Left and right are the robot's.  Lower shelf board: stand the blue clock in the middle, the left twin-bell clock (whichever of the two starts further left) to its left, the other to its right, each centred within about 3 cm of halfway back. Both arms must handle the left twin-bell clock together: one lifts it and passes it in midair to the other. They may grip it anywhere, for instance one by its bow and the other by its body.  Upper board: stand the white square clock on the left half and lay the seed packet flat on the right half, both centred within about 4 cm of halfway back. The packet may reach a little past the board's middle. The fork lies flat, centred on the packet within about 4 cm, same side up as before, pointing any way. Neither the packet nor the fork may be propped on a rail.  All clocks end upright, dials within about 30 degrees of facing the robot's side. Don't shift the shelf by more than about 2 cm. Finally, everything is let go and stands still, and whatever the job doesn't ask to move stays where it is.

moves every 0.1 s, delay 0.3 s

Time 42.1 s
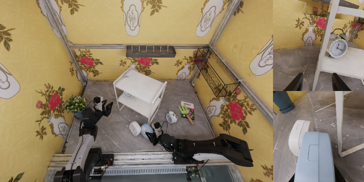C551 R523700320431541559572529563039 L456664361545508589589487456050

R478453503500514495490 L498491500
R471463510500514496490 L499491500
R469473512501513499490 L499491500
R470477513501512501490 L499493501
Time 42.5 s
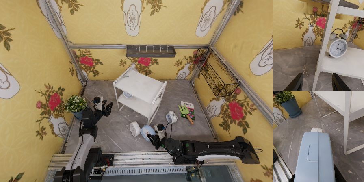C551 R523686314431540560572530562039 L456664361545508589589487456050

R475477511502510504490 L499494501
R470480512501509505490 L499495501
R467486515501510505490 L499495501
R459489517501510504490 L499495501
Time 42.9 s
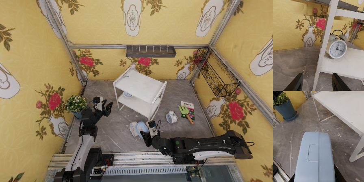C551 R511680316440545566580525555039 L456663361545507589589488456050

R468487515502509506490 L499495501
R469490517502509507490 L499495501
R468496519502510506490 L499496501
R461502522501511505490 L500497501
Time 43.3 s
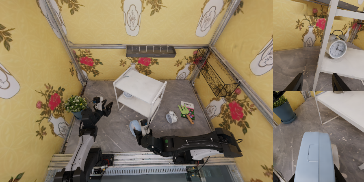C551 R501680319445547569583522551039 L456663361545507589589488456050

R469500518501509505490 L500497500
R472501518502509506490 L500497500
R471503520502509506490 L500497500
R465510523502510505490 L500498500
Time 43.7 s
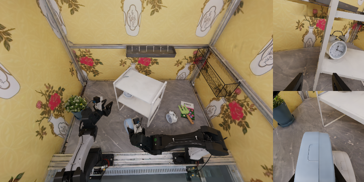C551 R490684323449547572586522546039 L456663361545507589589488456050

R473508519502508505490
R475509518502508505490
R474510519502509505490
R467514522502510505490
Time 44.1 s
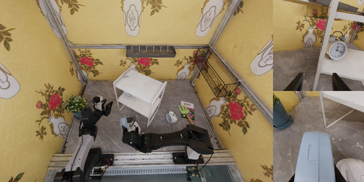C551 R481689327453548575588521542039 L456662361545507589589488456050

R475512519502508504490
R481518517502508504490
R484521516503507504490
R485518514503507505490
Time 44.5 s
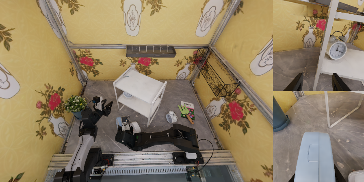C551 R472696332457548576590521538039 L456662361545507589589488456050

R493519510503506503490
R500516507502505503490
R501512506502505503490
R503517505502504502490
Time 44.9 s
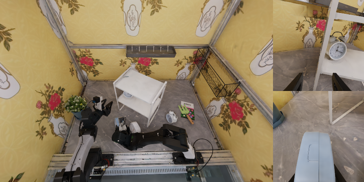C551 R468705335460549578592519535039 L456662361545506589589488456050

R502512503501503501490
R502508501
R502507501500502499514
R502508501500502499510
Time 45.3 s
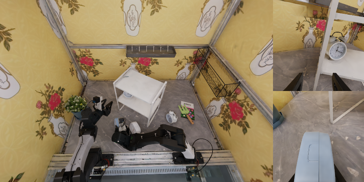C551 R467707335459546579591522534039 L456662361545506589589488456050

R502508501500502499509
R502508501
R503508501
R502508501
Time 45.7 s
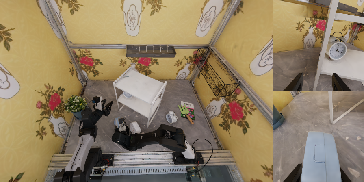C551 R467707335459546579591523534049 L456662361545506589589488456050

R500510500500502498500
R497513499500502497500
R496512498501502497500
R495508498501502498500
R497504499501503499500
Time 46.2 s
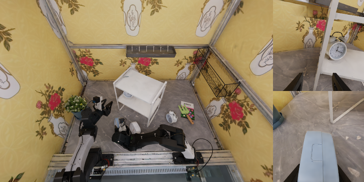C551 R467708335459546579591522534048 L456662361545506589589488456050

R498502499
R501495500501502501500
R503490501501501502500
R504490501
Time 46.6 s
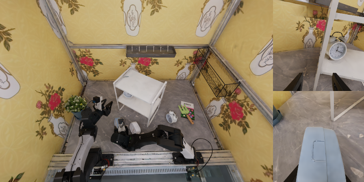C551 R466710335460547579592522534048 L456662361545506589589488456050

R505491502
R504490501
R502488501
R502487501
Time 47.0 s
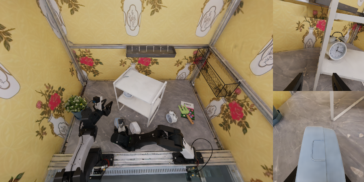C551 R466710335461547579592521533048 L456662361545506589589488456050

R502487501
R503487502
R502487502
R502488502501500502540
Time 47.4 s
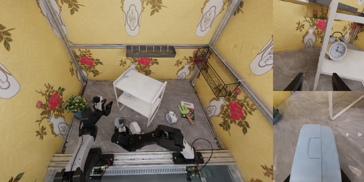C551 R467710335461547579592521533048 L456662361545506589589488456050

R501488502501500502540
R501488502501500502521
R501488502
R501488502
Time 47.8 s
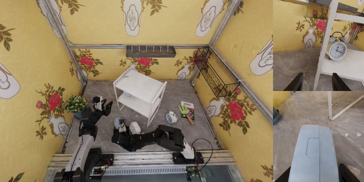C551 R467710335460547579592521533077 L456662361545506589589488456050

R501489502
R501489502
R501489501
R501489501
R501489502
R500489501
R500488501
R500488501
R500488501
R500488501
R500488502
R500490501
R501495501
hold
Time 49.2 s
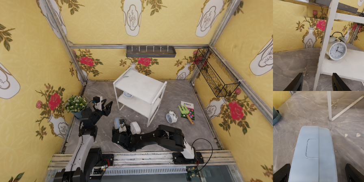C551 R467709335460547579592522533088 L456662361545506589589488456050

hold
hold
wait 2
R501498501
hold
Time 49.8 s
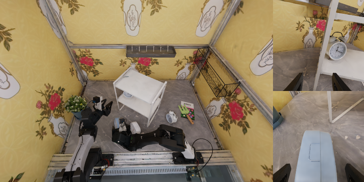C551 R467708335460546579591523534088 L456662361545506589589488456050

hold
hold
hold
hold
R501506498503501499500
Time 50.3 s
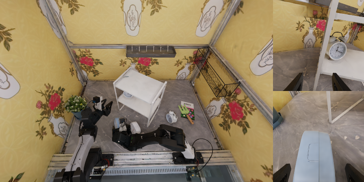C551 R468707336460546579591523534088 L456662361545506589589488456050

R503513497506502498500
R503514497506503498500
R504511496511504501500
R504509494516505503500
R505508493520506505500
R503504495522508506500
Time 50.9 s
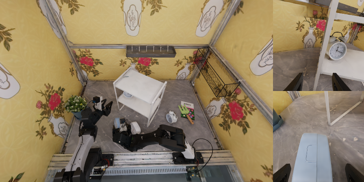C551 R468706336460542582591523533088 L456662361545506589589488456050

R501497498522508509500
R500492499522508510500
R501492500518507510500
R501494499514506508500
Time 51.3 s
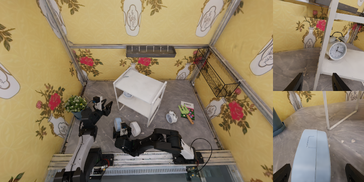C551 R469708333461525589592522534088 L456662361545506589589488456050

R500493498509504506500
R499493498505502504500
R497497497503500502500
R496503496
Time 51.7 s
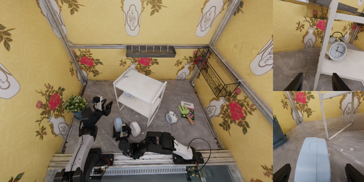C551 R470705334465506594592524533088 L456662361545506589589488456050

R496506496
R496508496
R496509496
R496510496
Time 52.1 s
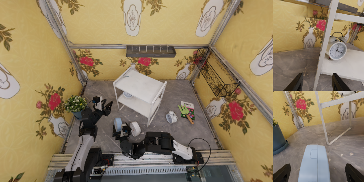C551 R470702334466501594591526532088 L456662361545506589589488456050

R497510497
R499507499
R500504500
R500503500
